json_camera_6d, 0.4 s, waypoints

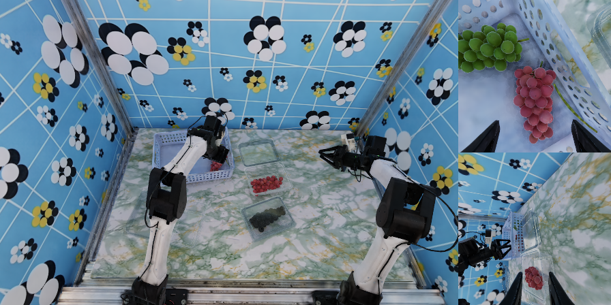R 377 7 964, -75 -20 63, 44 56 70, 29. L -59 15 1032, 15 27 95, 92 31 -23, 72. Camera 900, 1 -62 -79
{"right": {"position": [0.377, 0.007, 0.964], "rotation": [0.499, -0.801, 0.332, 0.441, 0.564, 0.698], "gripper": 0.029}, "left": {"position": [-0.059, 0.015, 1.032], "rotation": [0.354, -0.913, 0.205, 0.923, 0.306, -0.232], "gripper": 0.072}}

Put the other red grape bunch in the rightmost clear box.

{"right": {"position": [0.377, 0.007, 0.964], "rotation": [0.498, -0.801, 0.332, 0.441, 0.563, 0.699], "gripper": 0.030}, "left": {"position": [-0.051, 0.037, 1.088], "rotation": [0.272, -0.937, 0.220, 0.955, 0.236, -0.178], "gripper": 0.073}}
